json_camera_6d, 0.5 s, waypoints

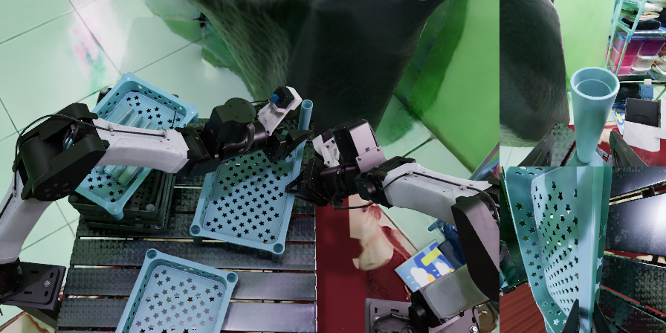R 85 47 1021, -71 17 69, 67 48 57, 11. L 99 -86 1031, 84 -27 48, 49 76 -42, 55. Camera 988, 0 -47 -88
{"right": {"position": [0.085, 0.047, 1.021], "rotation": [0.227, -0.862, 0.453, 0.670, 0.476, 0.570], "gripper": 0.011}, "left": {"position": [0.099, -0.086, 1.031], "rotation": [0.255, -0.588, -0.768, 0.486, 0.764, -0.424], "gripper": 0.055}}

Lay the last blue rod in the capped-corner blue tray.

{"right": {"position": [0.099, 0.071, 1.032], "rotation": [0.240, -0.831, 0.503, 0.722, 0.498, 0.479], "gripper": 0.000}, "left": {"position": [0.110, -0.111, 0.993], "rotation": [0.143, -0.531, -0.836, 0.458, 0.784, -0.419], "gripper": 0.056}}
